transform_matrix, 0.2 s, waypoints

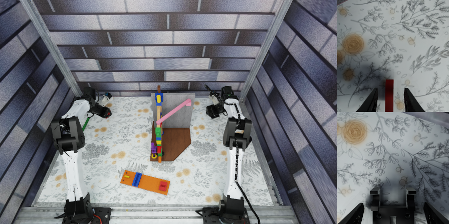R 600 -352 15, 43 17 -88, 34 -94 -2, 87. L 568 335 37, 43 -24 -87, -51 -86 -1, 38. Camera -122 -53 875, 64 0 -77, 0 -100 0
right matrix: 0.835 0.338 0.434 0.600 0.293 -0.941 0.170 -0.352 0.466 -0.015 -0.885 0.015; gripper: 0.087
left matrix: 0.749 -0.505 0.429 0.568 -0.445 -0.863 -0.240 0.335 0.491 -0.012 -0.871 0.037; gripper: 0.038

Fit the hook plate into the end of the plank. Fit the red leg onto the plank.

right matrix: 0.818 0.339 0.466 0.611 0.293 -0.941 0.170 -0.350 0.496 -0.003 -0.868 0.018
left matrix: 0.745 -0.506 0.435 0.573 -0.446 -0.862 -0.239 0.336 0.496 -0.016 -0.868 0.035; gripper: 0.040
